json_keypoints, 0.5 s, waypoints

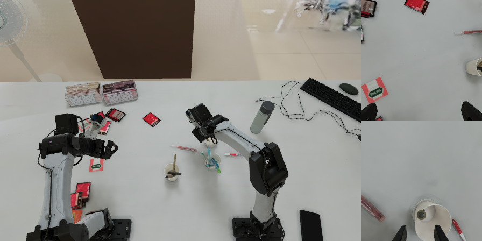R 405 -102 118, 48 2 -88, 57 -77 29, 32. L 262 298 244, 46 -30 -83, -34 -93 15, 95. Camera -128 7 976, 57 -1 -82, -1 -100 0
{"right": {"points": [347.5, -104.1, 223.3, 390.1, -82.0, 110.4, 419.5, -121.8, 125.5]}, "left": {"points": [206.7, 334.4, 343.9, 242.3, 244.8, 252.3, 281.2, 351.1, 235.0]}}

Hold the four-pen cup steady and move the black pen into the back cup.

{"right": {"points": [198.7, -85.8, 261.2, 229.7, -22.5, 160.6, 255.3, -67.6, 153.7]}, "left": {"points": [220.2, 305.9, 244.9, 210.8, 187.2, 185.7, 306.6, 246.0, 163.5]}}
